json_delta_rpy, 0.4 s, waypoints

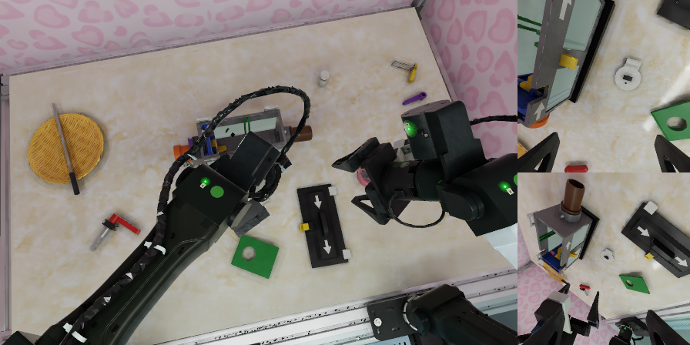R 263 -181 211, 30 46 -84, -80 -35 -48, 75. L 301 16 132, 25 -6 -97, -89 -40 -21, 87. Camera 156 3 767, 27 -6 -96, -21 -98 0

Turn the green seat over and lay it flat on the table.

{"right": {"position": {"x": 1.2, "y": 0.3, "z": 0.0}, "rotation": {"roll": 0.1, "pitch": -0.3, "yaw": 0.0}, "grip": 0.79}, "left": {"position": {"x": -66.9, "y": -0.1, "z": -36.2}, "rotation": {"roll": 2.7, "pitch": 8.7, "yaw": -32.9}, "grip": 0.94}}
